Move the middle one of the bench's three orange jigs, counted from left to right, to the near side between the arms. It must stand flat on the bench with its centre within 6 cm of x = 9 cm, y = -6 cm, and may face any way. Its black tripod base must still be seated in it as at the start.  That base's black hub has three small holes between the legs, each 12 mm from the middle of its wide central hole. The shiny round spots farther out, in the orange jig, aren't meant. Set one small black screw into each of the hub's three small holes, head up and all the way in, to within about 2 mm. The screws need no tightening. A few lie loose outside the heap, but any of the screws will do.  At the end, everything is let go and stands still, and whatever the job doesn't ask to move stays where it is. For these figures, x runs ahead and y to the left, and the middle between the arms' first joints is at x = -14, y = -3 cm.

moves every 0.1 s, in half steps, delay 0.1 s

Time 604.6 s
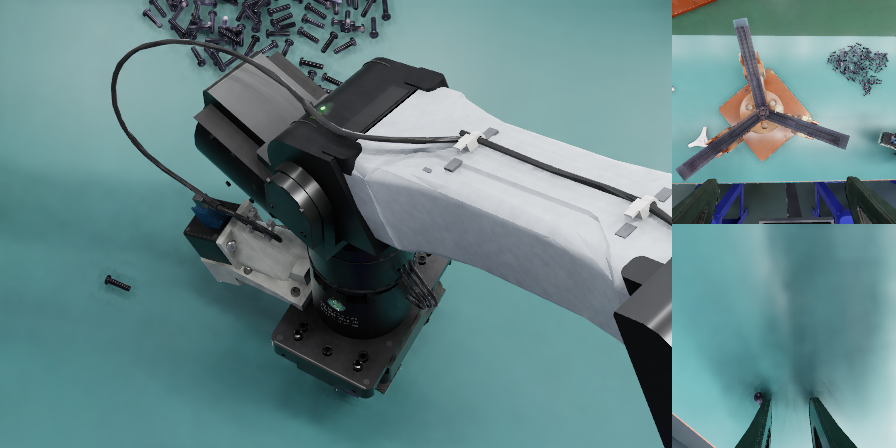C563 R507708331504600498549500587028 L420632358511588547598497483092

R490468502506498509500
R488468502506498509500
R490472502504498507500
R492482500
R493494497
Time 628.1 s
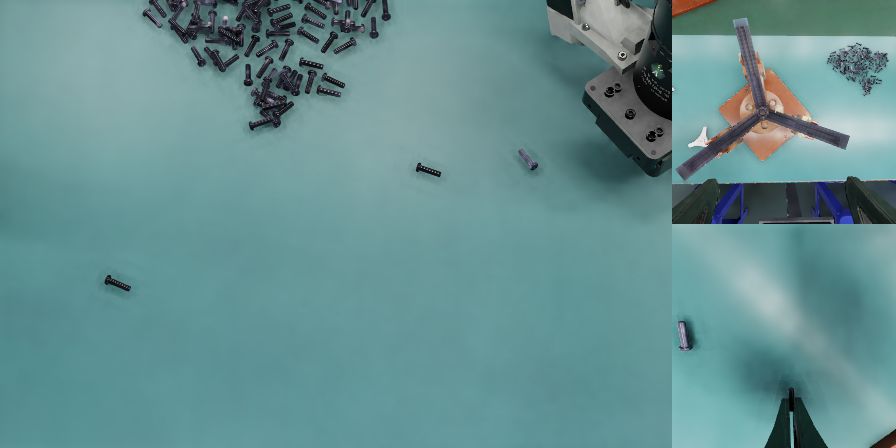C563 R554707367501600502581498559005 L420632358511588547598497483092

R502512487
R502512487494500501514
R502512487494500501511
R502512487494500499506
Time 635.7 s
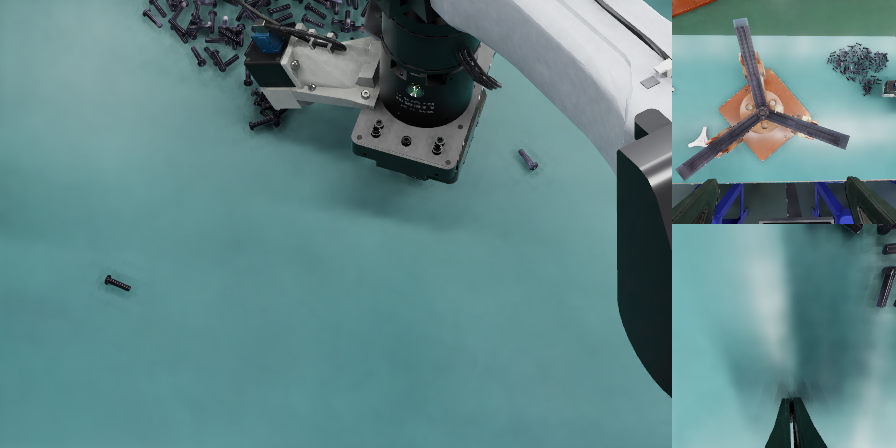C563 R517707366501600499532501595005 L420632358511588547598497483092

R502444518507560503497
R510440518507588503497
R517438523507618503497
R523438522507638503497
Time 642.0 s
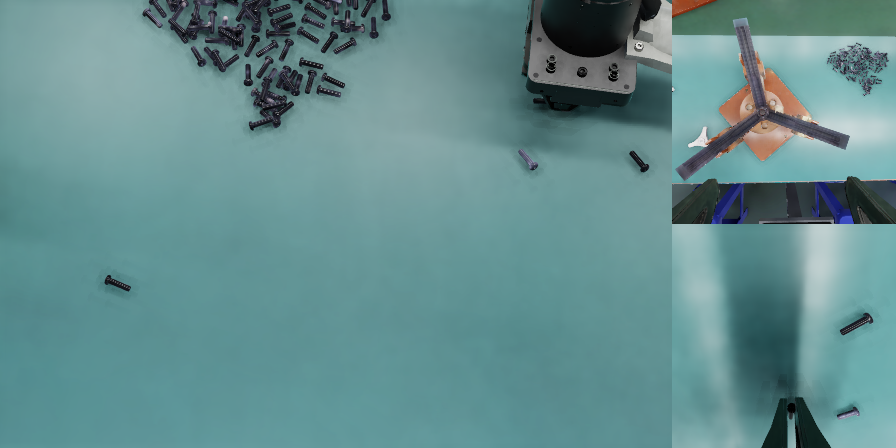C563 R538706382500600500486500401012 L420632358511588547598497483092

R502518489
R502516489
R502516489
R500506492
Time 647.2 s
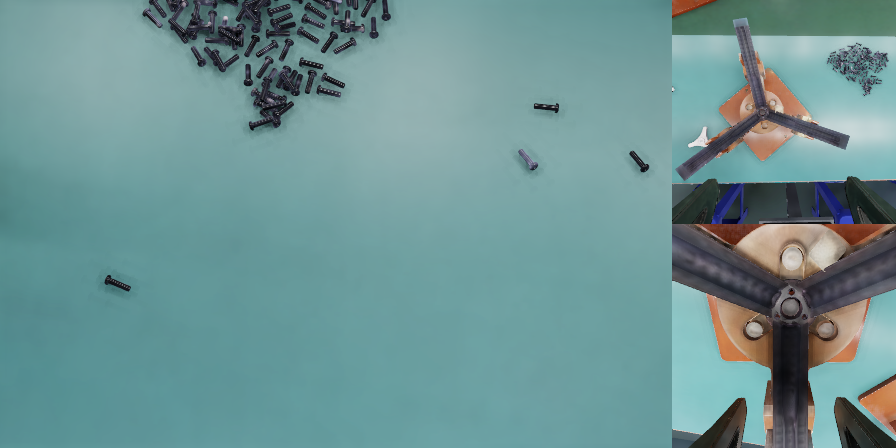C563 R604681364501600501599499514063 L420632358511588547598497483092

R498546492
R498538492
R498526492
R498518492
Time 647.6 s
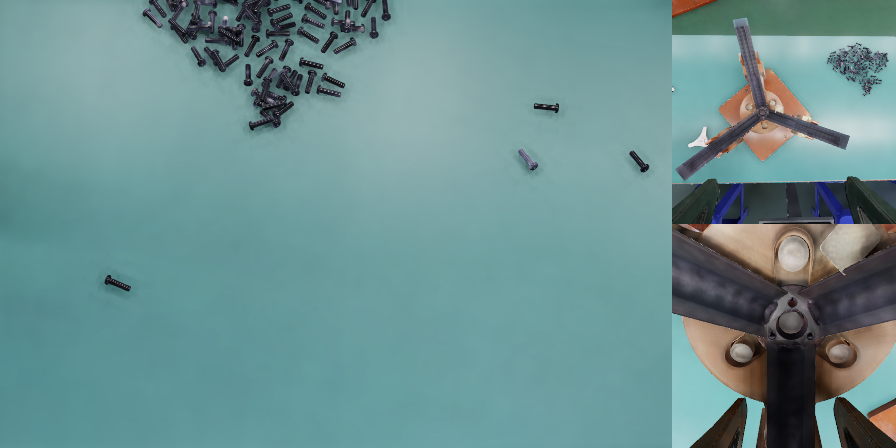C563 R604689364501600500599499514063 L420632358511588547598497483092

R499508494
R499502496
R499498496
R499498496
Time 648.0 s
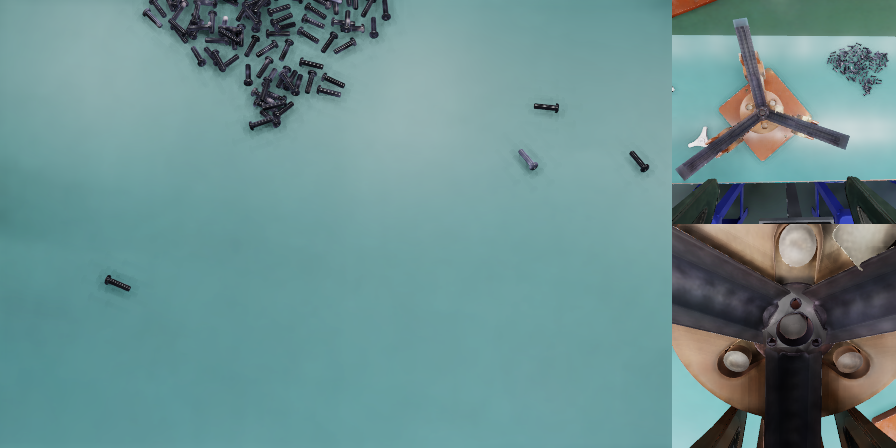C563 R604691364500600500599500514063 L420632358511588547598497483092

R499498496
R499498496
R499496496500502500460
R500496498500502500460
R500496500500502500460
R498498502500500500470
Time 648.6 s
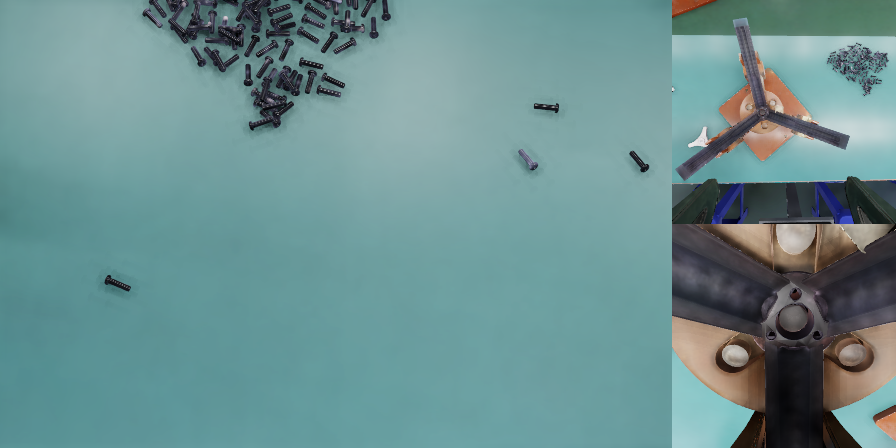C563 R604691363501600499599500513032 L420632358511588547598497483092

R498498502500500500470
R498498502500500500470
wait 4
R501498504
R501498504
R501498506
R501498506
R501482506
R501468506
R501450506
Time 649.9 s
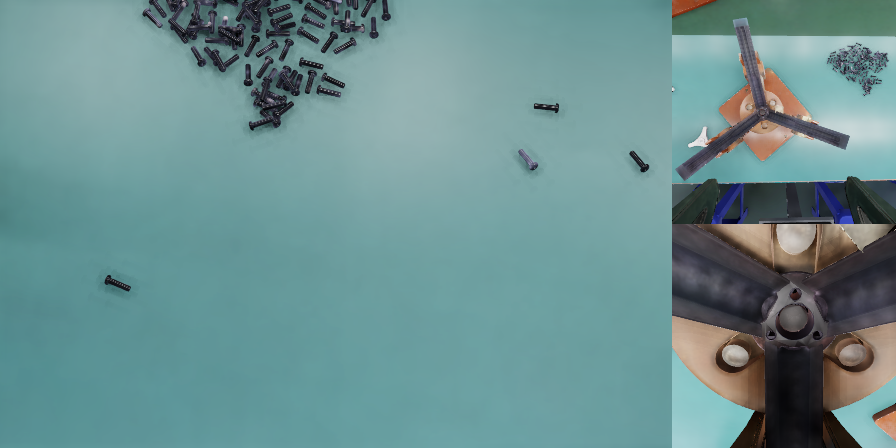C563 R604690363500600498599500513031 L420632358511588547598497483092

R502438510
R503432516510500498490
R507428525516500497490
R500438520514500497490
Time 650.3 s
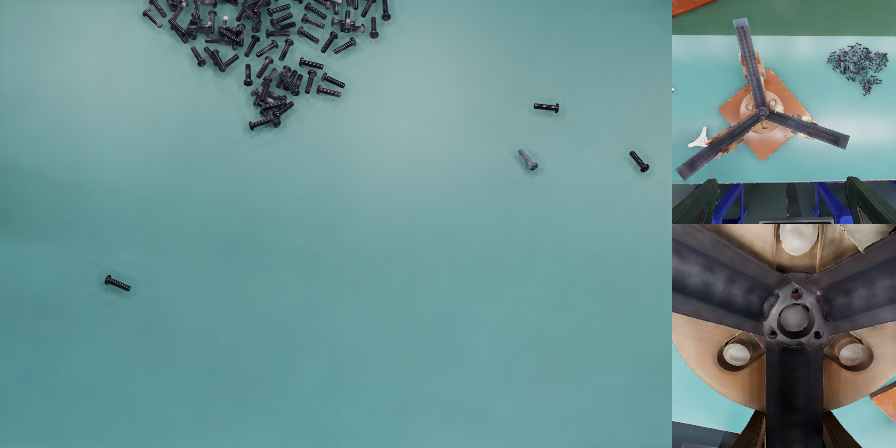C563 R603683361499600493599502513031 L420632358511588547598497483092

R494450511512500498490
R476464501510500498490
R459466490510500498490
R429466474508498498490
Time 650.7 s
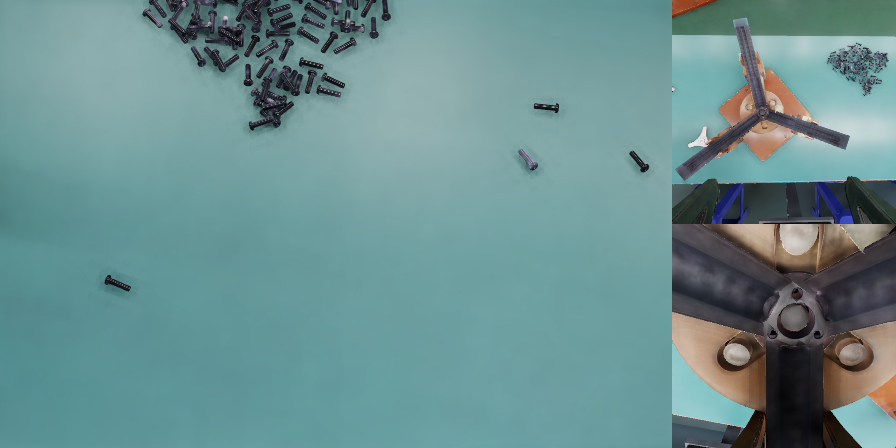C563 R603680361499600494599501513031 L420632358511588547598497483092

R406452460512492498490
R386436450518484498490
R377430445522478498490
R370436441520470500490
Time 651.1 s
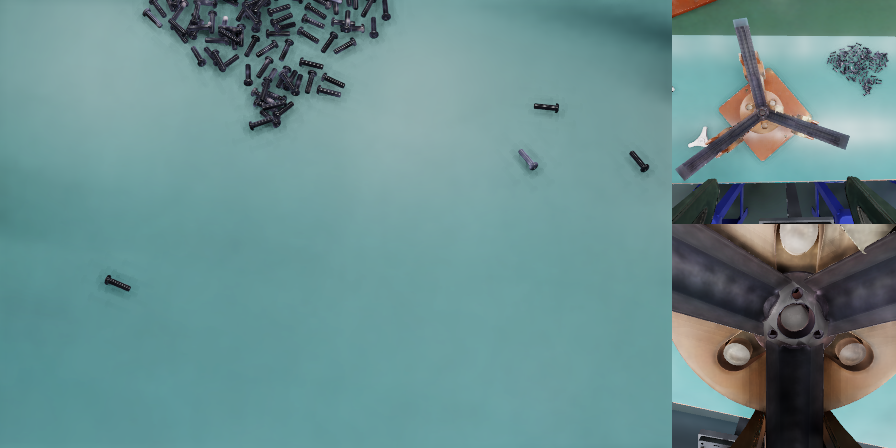C563 R588681354500600490598502519031 L420632358511588547598497483092

R369450437516464501490
R371464436515458501490
R373472436513456503490
R375474436513456503490
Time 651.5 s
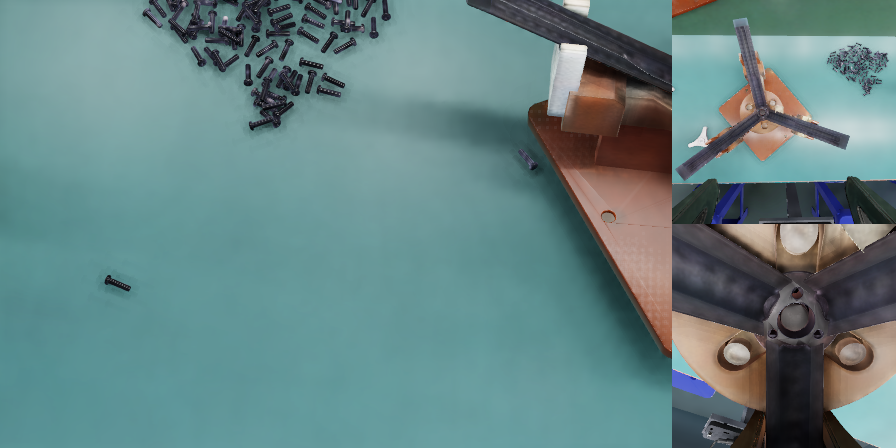C563 R566677343502600493591501541031 L420632358511588547598497483092

R375474436513456505490
R375476436513460505490
R375480436514462507490
R382484440512472508490
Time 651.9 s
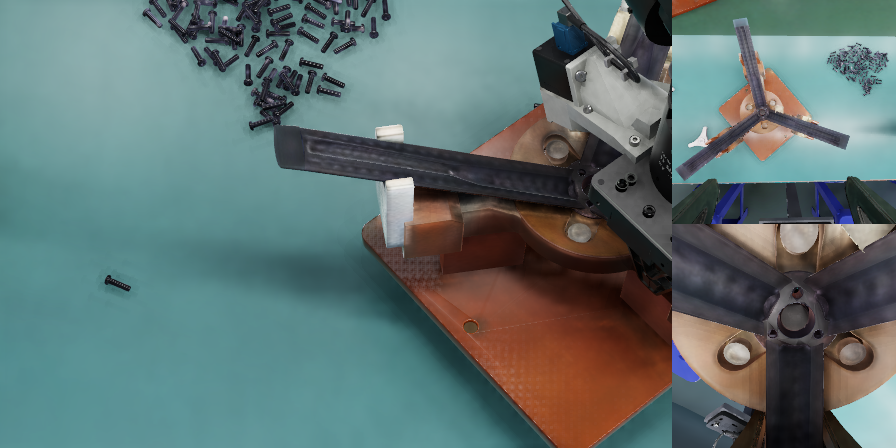C563 R545677332504600494577501564031 L420632358511588547598497483092

R390488443512480508490
R406492450510492508490
R417498456509500506490
R436506466507506507490
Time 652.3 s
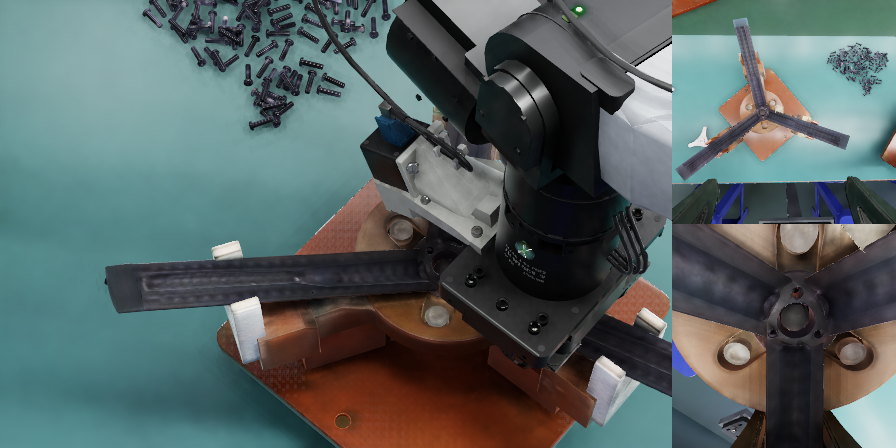C563 R527678323504600496566500575031 L420632358511588547598497483092

R450516475507508505490
R468530484505508503490
R482542489502506502490
R493548493
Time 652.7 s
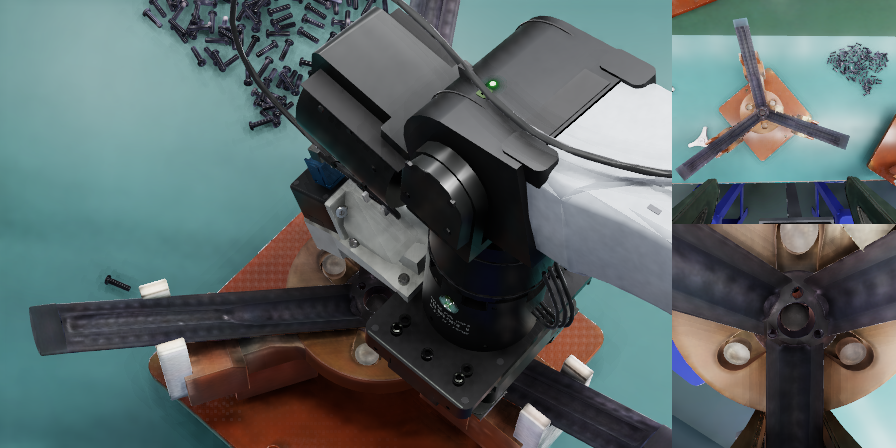C563 R519681319501600499567500574031 L420632358511588547598497483092

R497550495
R499538496
R498528498
R496518499
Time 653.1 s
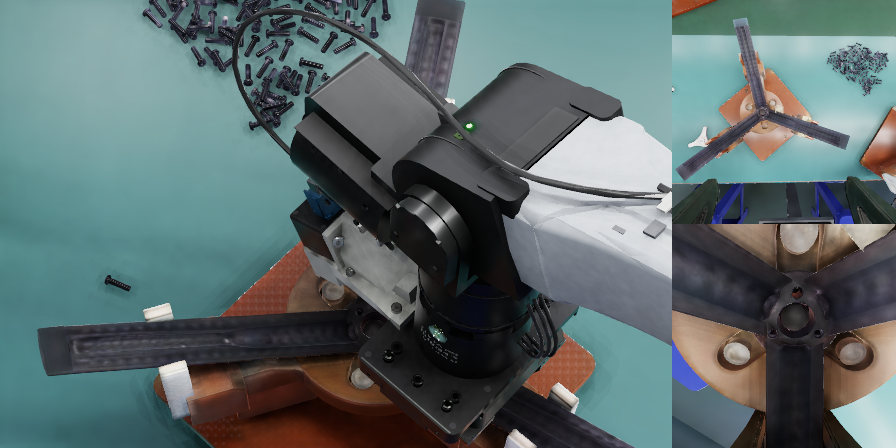C563 R519689318502600498568500573031 L420632358511588547598497483092

R496516499
R496512499
R497510496
R499508496
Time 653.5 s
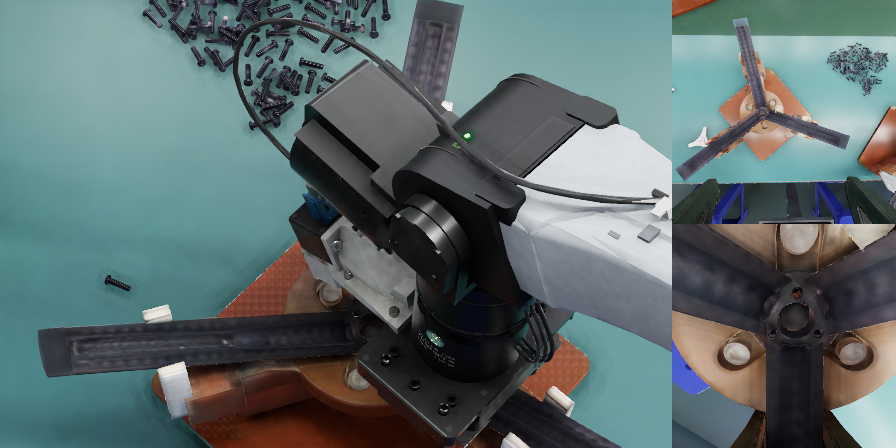C563 R518690318501600499568500573031 L420632358511588547598497483092

R499508496
R499508496
R501506494
R501506494
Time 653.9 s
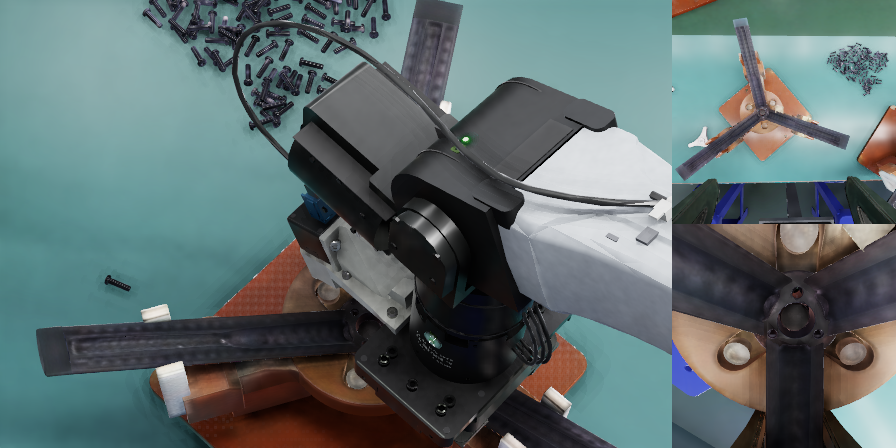C563 R518691319501600500568499573031 L420632358511588547598497483092

R503504493
R503504493
R503502493
R503502495
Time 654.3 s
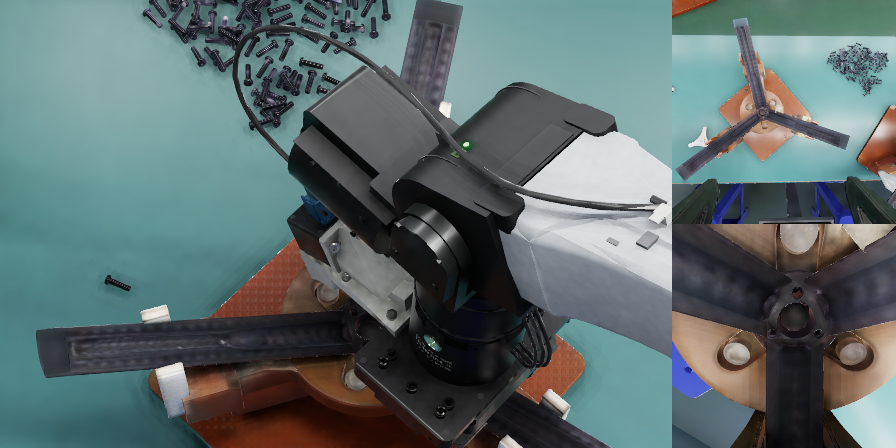C563 R518691319500600501568499573031 L420632358511588547598497483092

R503502495
R501502496500500498540
R501502496500500498540
R501500496500500498533
R506500501
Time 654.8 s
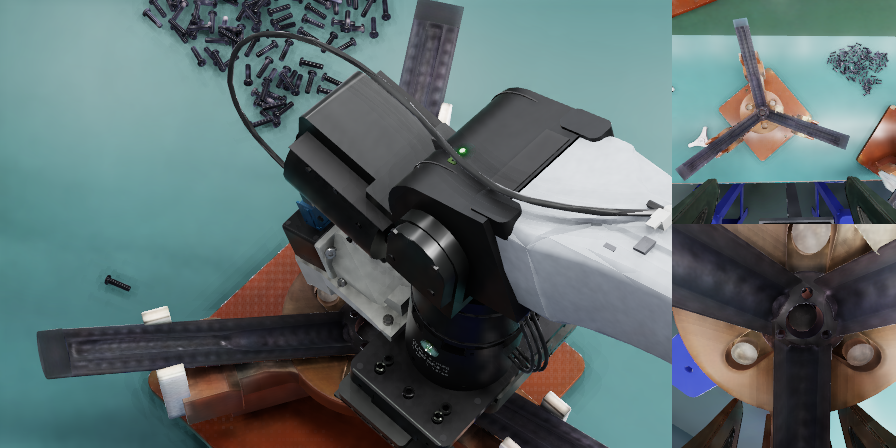C563 R517691318500600500568500574070 L420632358511588547598497483092

R506502501
R506502501
R506500501
R505500503
R503482504
R503464504
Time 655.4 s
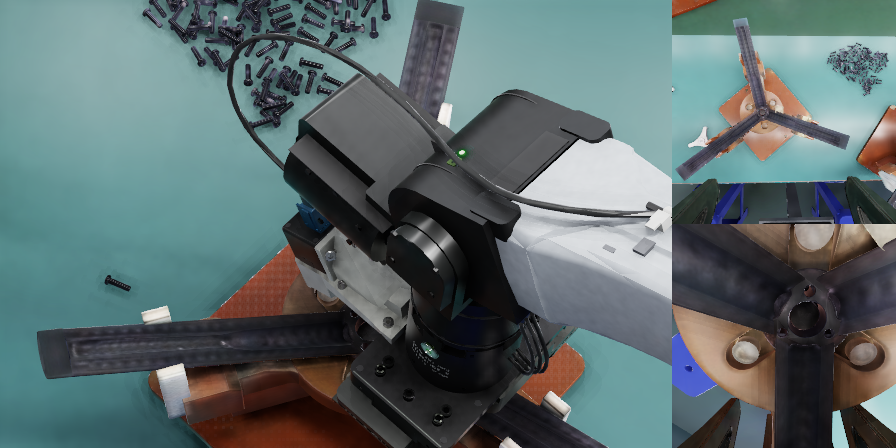C563 R518691317501600500568500574072 L420632358511588547598497483092

R494446511
R481432526508502509500
R481436545511504514500
R487446556514508520500
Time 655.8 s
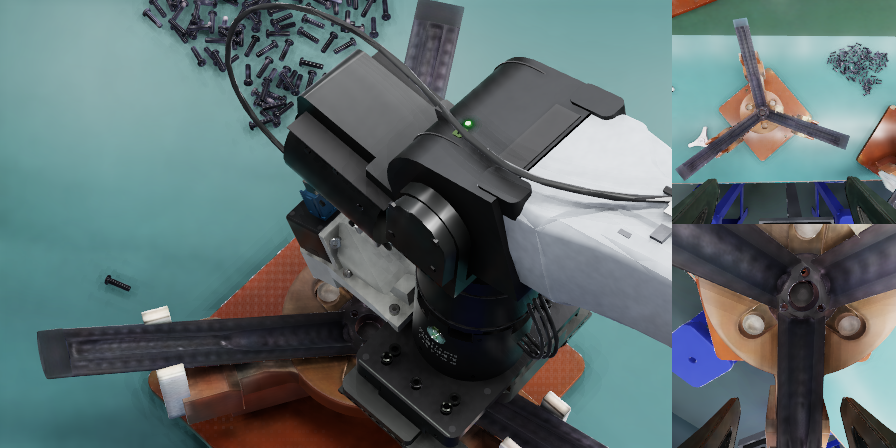C563 R518684317502600499568500573072 L420632358511588547598497483092

R508464578520516531500
R524476589524520540500
R546498595532522547460
R562520585533520544460
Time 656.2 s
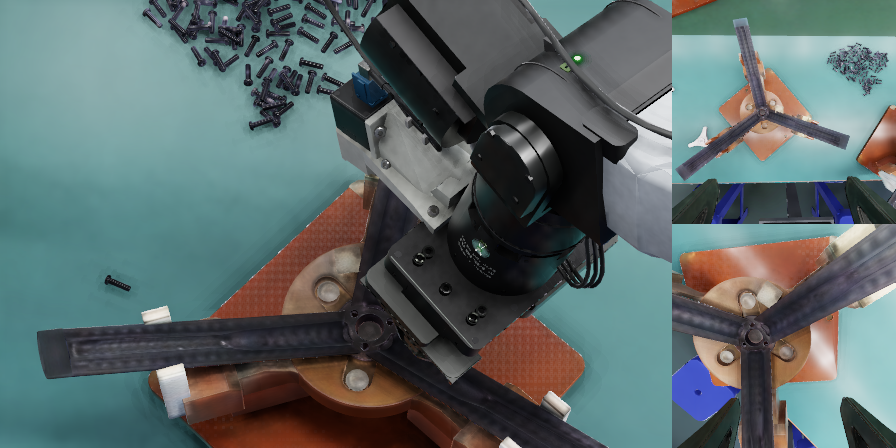C563 R520679331485598514576502565062 L420632358511588547598497483092

R575538579535518540475
R578544574536514536493
R582550571539512529500
R581554569540510525500
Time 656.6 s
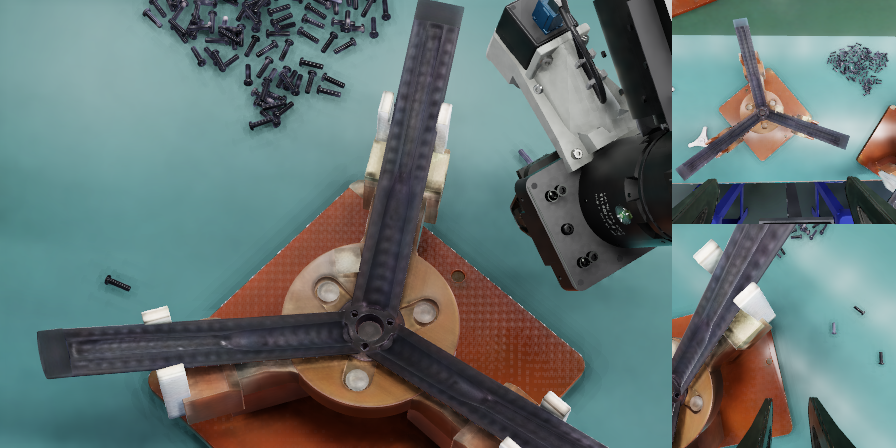C563 R533685348467584544584505554027 L420632358511588547598497483092

R580558561538508519500
R579564557535506513500
R566578544524504507500
R555588532513502503500
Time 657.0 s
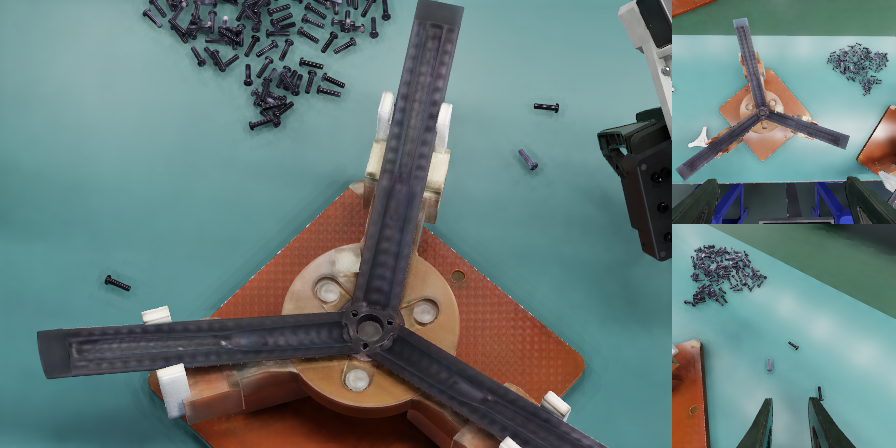C563 R548692363464560571589499545027 L420632358511588547598497483092

R532580518
R518568511500496502500
R506554501
R505546497496496501500
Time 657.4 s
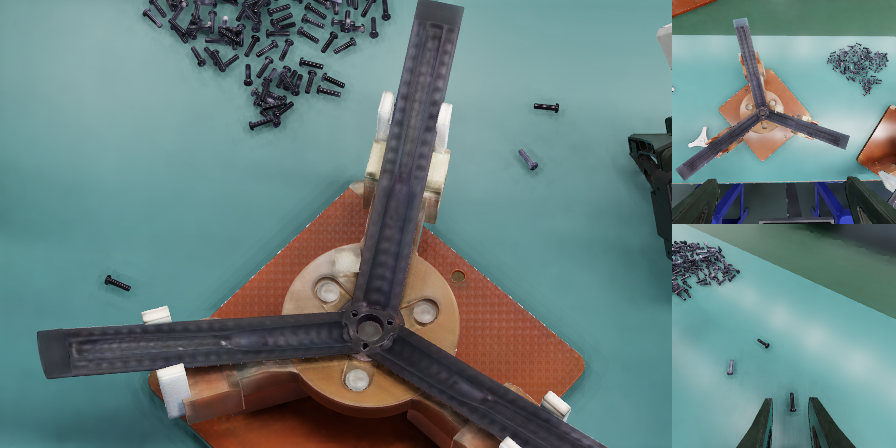C563 R552700366464556575589498545027 L420632358511588547598497483092

R503536495494498499500
R504528497
R505524497
R504524497
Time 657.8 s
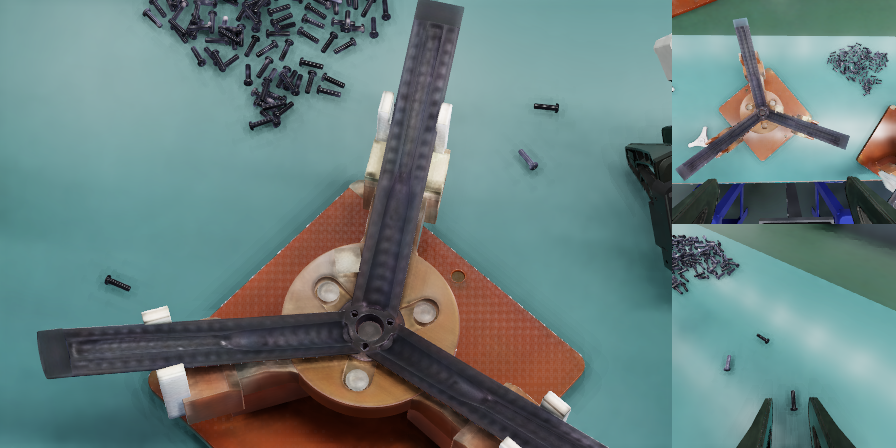C563 R552702366463556574589499545027 L420632358511588547598497483092

R504524497
R504520497
R504510499
R502504500
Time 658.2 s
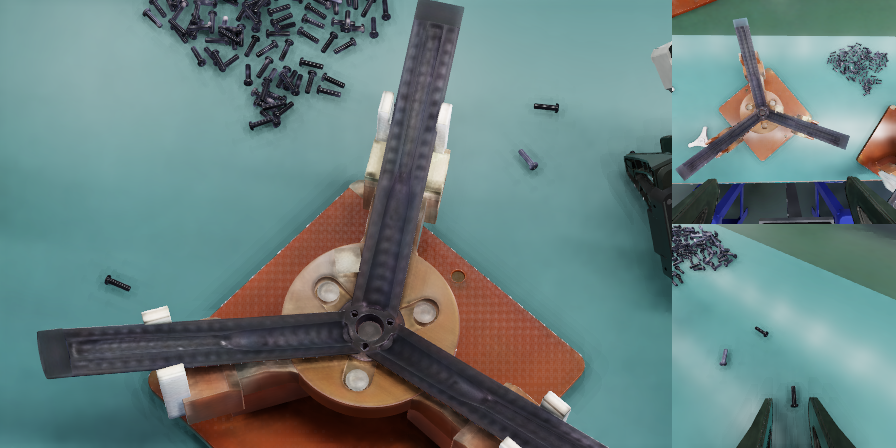C563 R553705366464558573589499545027 L420632358511588547598497483092

hold
hold
hold
R501506504
R501508506
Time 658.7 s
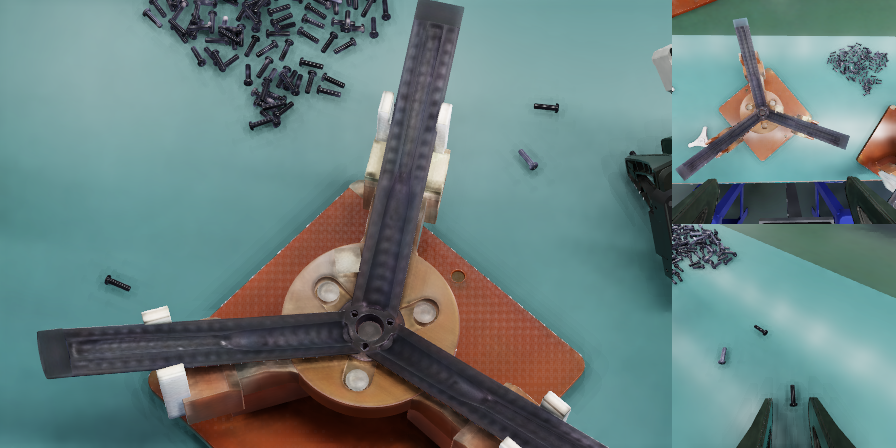C563 R553705366463558573589499546027 L420632358511588547598497483092

R502510508
R502506510
R502502510
R500500510
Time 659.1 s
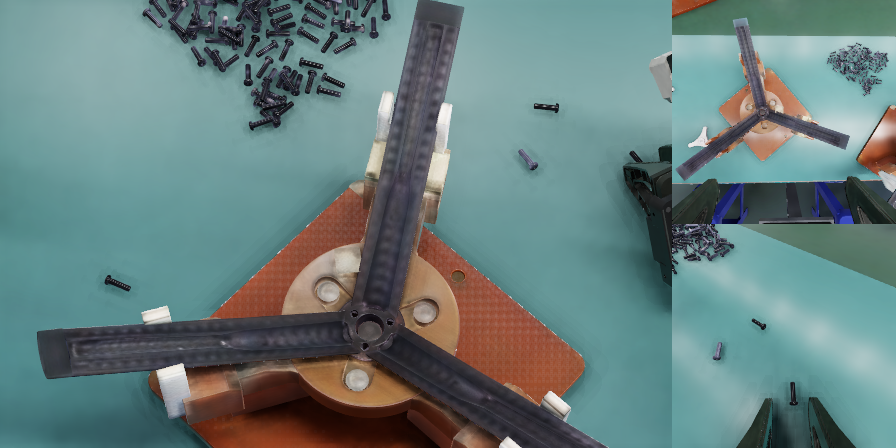C563 R553708366463559572589500546027 L420632358511588547598497483092

R500496510
R500496508
R500496508
R500496508
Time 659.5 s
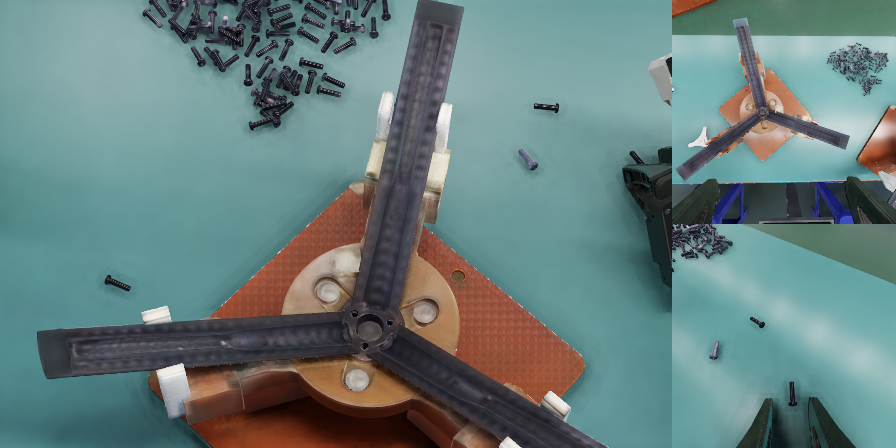C563 R553709366463559572589499546027 L420632358511588547598497483092

R499498506
R499498506
R499498506
R499500506
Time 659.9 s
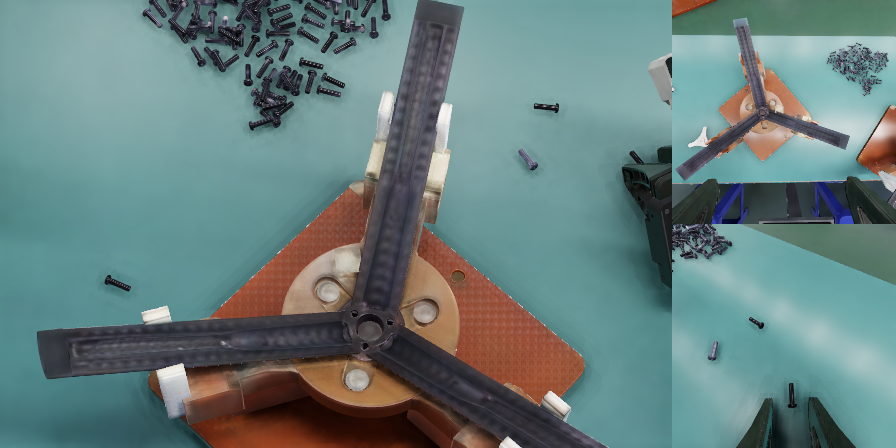C563 R553709366463558572589499546027 L420632358511588547598497483092

R501500506
R501500504
R501500504
R501500504
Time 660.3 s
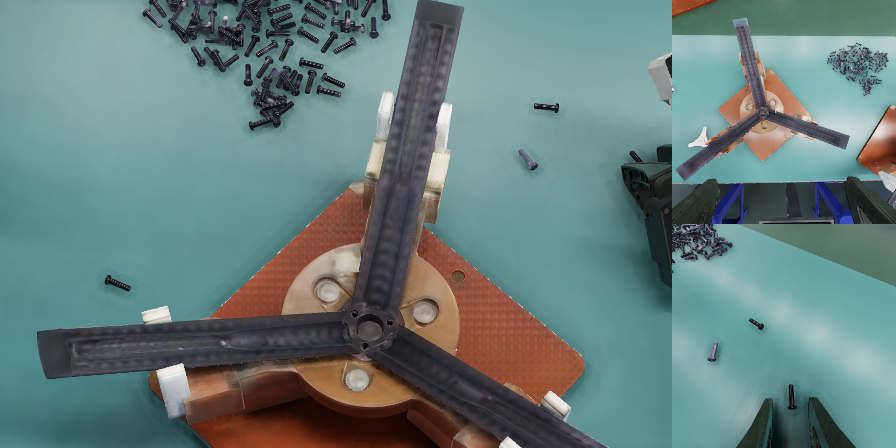C563 R553709367463558573589499546027 L420632358511588547598497483092

R501498504
R501500504
R501498504
R501498504
R501498504
R501498504
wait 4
R500498502500500500474
R500498502500500500474
R500500500500500500494
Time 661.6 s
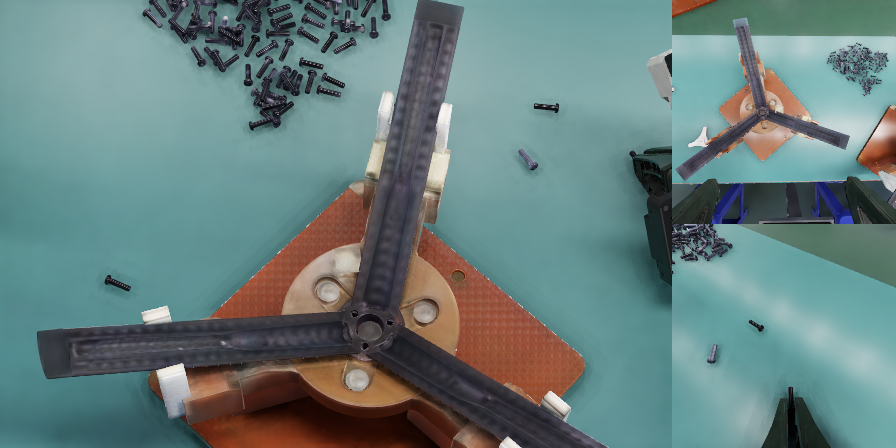C563 R553709367463558572589499546006 L420632358511588547598497483092

hold
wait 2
R500486500
R500472498
R493456493501494494497
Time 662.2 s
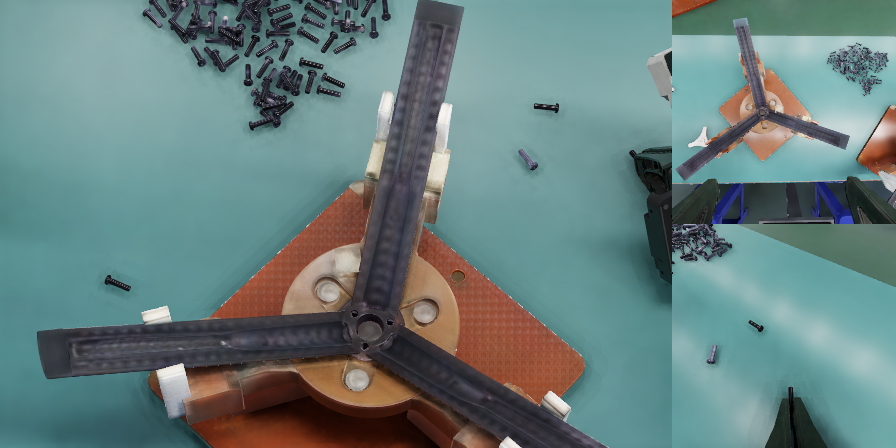C563 R553709367463559572589500546005 L420632358511588547598497483092

R485440489502490487497
R469418486506476470497
R454398485512462457497
R435388481515446444497
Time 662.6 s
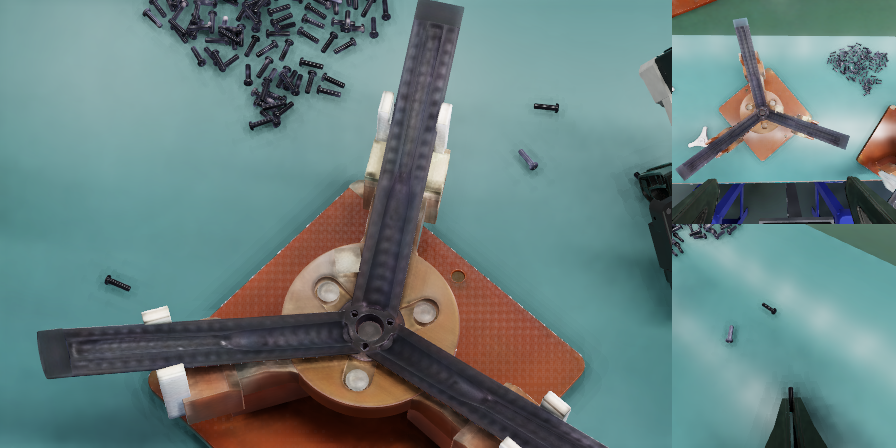C563 R552705361464569563586498552005 L420632358511588547598497483092

R432390477516436438497
R431400473517428433497
R433408473517422431497
R433416471516416429497
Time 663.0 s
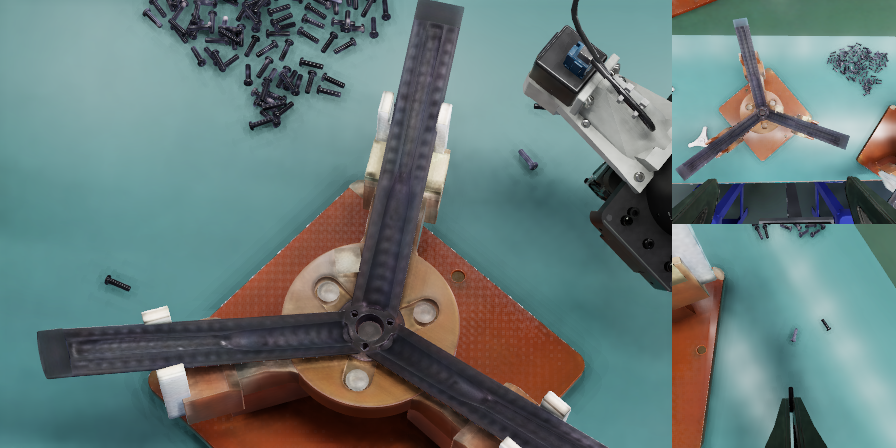C563 R541693354468582547559479578005 L420632358511588547598497483092

R435422470517414431497
R434434468515410434497
R436448466511408433497
R436466466506404431497
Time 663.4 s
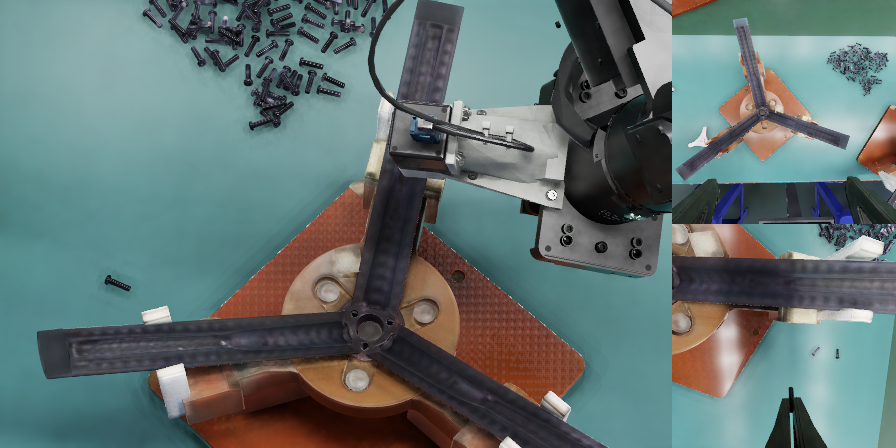C563 R531681346479592534508467594005 L420632358511588547598497483092

R436474466506402431497
R438480468505402434497
R440484465503402436497
R447494472503410444497
